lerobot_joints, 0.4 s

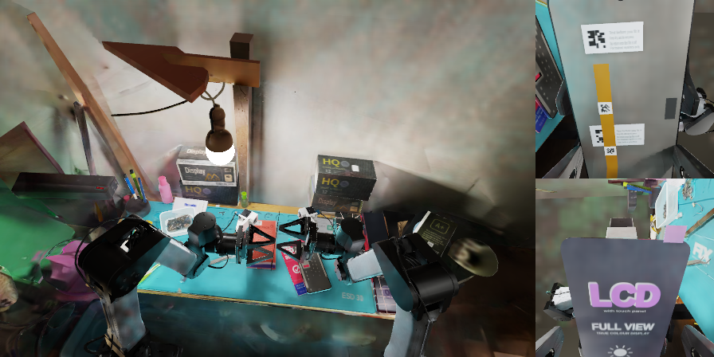R joints 21 111 38 73 -68 92, 301 -27 150, 2 100 1, -4 1 -100, 95. L joints -28 105 33 69 61 -88, 266 4 152, 2 -100 -3, 2 -3 100, 74. Camera -110 -3 846, 67 4 -74, 10 -99 3
{"right_j1.pos": 20.8, "right_j2.pos": 111.2, "right_j3.pos": 38.1, "right_j4.pos": 73.4, "right_j5.pos": -67.6, "right_j6.pos": 92.1, "right_grip.pos": 100, "left_j1.pos": -28.1, "left_j2.pos": 104.8, "left_j3.pos": 33.1, "left_j4.pos": 68.6, "left_j5.pos": 60.9, "left_j6.pos": -88.5, "left_grip.pos": 78}

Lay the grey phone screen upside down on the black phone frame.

{"right_j1.pos": 22.0, "right_j2.pos": 112.7, "right_j3.pos": 40.3, "right_j4.pos": 73.2, "right_j5.pos": -65.0, "right_j6.pos": 93.2, "right_grip.pos": 100, "left_j1.pos": -28.1, "left_j2.pos": 104.8, "left_j3.pos": 33.1, "left_j4.pos": 68.6, "left_j5.pos": 60.9, "left_j6.pos": -88.5, "left_grip.pos": 71}
